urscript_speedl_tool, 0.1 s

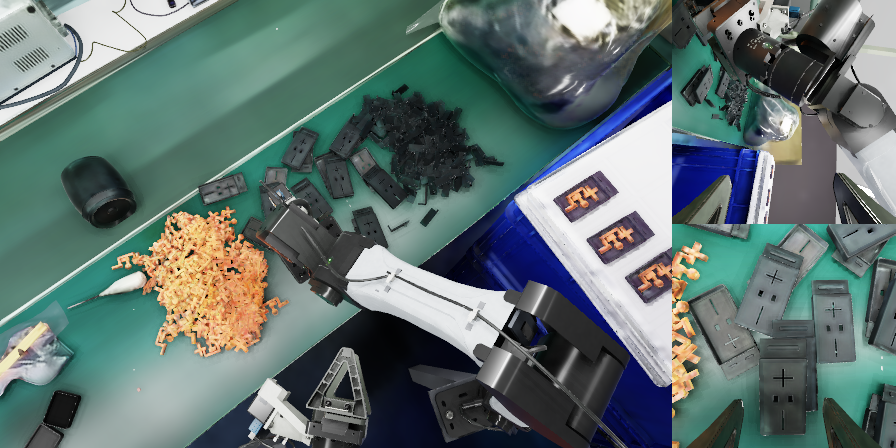R -53 725 183, -23 88 42, 82 -6 57, 59. L 15 580 -14, 16 7 98, -12 -99 9, 74. Camera 779, 0 96 28, 100 0 0

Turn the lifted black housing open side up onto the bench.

speedl(in_tool([-0.005, 0.001, 0.047, 0.00, 0.00, 0.00]), a=5) # right
rq_move(92) # right
speedl(in_tool([0.000, 0.000, 0.000, 0.00, 0.00, 0.00]), a=5) # left
rq_move(51) # left
